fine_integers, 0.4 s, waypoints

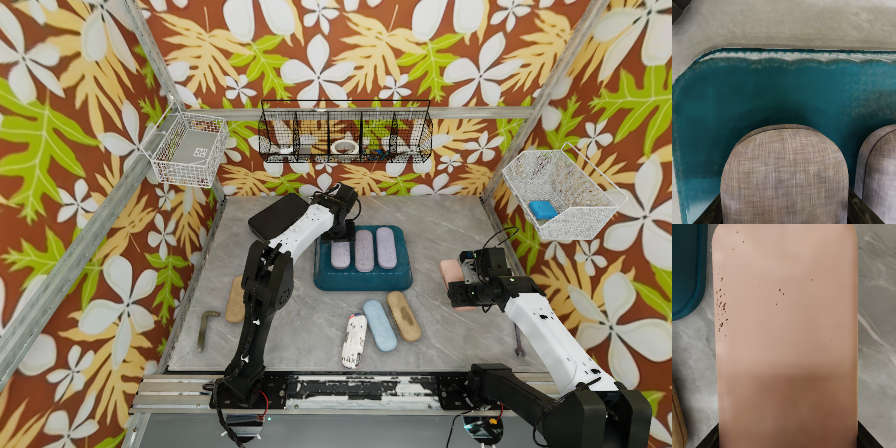R 238 -296 106, 39 3 -92, 6 -100 0, 67. L 441 58 107, 30 -11 -95, 0 -99 11, 63. Camera -117 63 864, 64 1 -77, 0 -100 -1
23806,-29574,10593,-30632,-903,-6204,6698,44148,5792,10705,29954,217,4637,6254

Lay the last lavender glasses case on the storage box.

23780,-29574,10572,-30637,-904,-6178,5124,44199,5746,10167,29838,50,4462,4666
